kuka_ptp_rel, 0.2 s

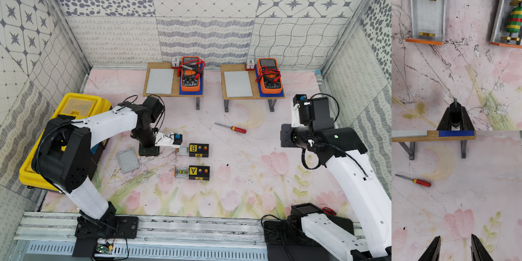R joints 12 55 55 -54 7 9, 258 -273 213, 58 0 -81, 0 -100 1, 36. L joints -24 96 60 -51 5 61, 259 173 57, -2 -12 -99, -100 -9 3, 11. Camera -143 -3 863, 53 3 -85, 3 -100 -2

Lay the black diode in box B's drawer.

R: GRIP(35.8)
L: PTP_REL {A1 -3.76, A2 5.48, A3 5.37, A4 2.12, A5 2.74, A6 -0.29}
L: GRIP(0.0)
